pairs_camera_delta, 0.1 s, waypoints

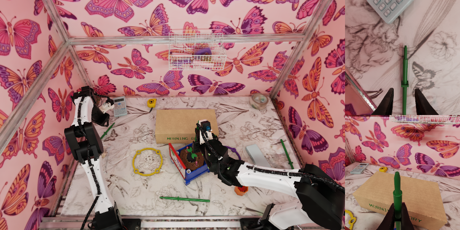R 110 66 808, -25 -63 74, 97 -21 15, 9. L -368 47 1018, 9 50 86, 89 35 -30, 31. Camera 880, -1 -64 -77

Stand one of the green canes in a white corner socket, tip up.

R: position x=-2 y=+13 z=+16 rotation rx=+1.2 ry=-0.5 rz=+1.0 grip=-9 | L: position x=+0 y=+0 z=+0 rotation rx=-0.1 ry=-0.3 rz=-0.1 grip=-1
